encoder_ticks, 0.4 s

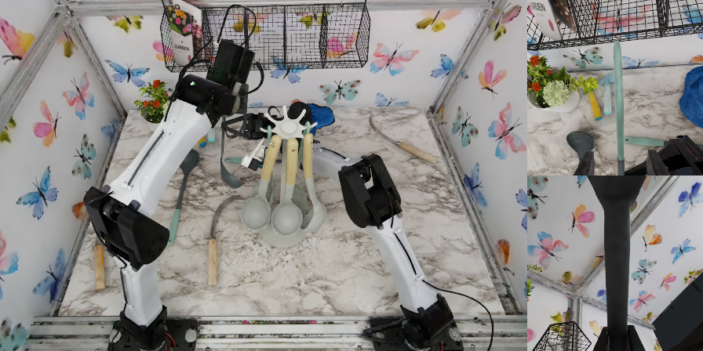R joints 29 149 115 56 -63 -108, 457 137 239, -8 98 18, -61 -19 77, 12. L joints -30 112 124 -56 -30 -14, 481 135 326, 79 14 -60, 4 -98 -18, 34. Camera -106 31 835, 56 1 -83, 0 -100 -2
2383,3743,3355,2685,1328,814,12,1709,3322,3462,1409,1705,1887,34

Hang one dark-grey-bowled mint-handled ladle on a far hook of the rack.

2383,3743,3355,2685,1328,814,0,1726,3398,3527,1405,1705,1866,35
